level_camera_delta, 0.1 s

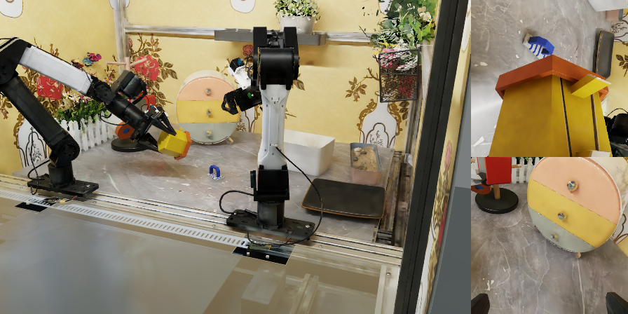R 4 310 1347, -52 39 76, 76 -19 62, 94. L -202 398 1228, 80 60 -10, 56 -79 -24, 68. Camera 528, 0 34 94, 100 0 0

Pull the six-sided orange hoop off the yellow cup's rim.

R492492448497479493501 L515467499522514480490
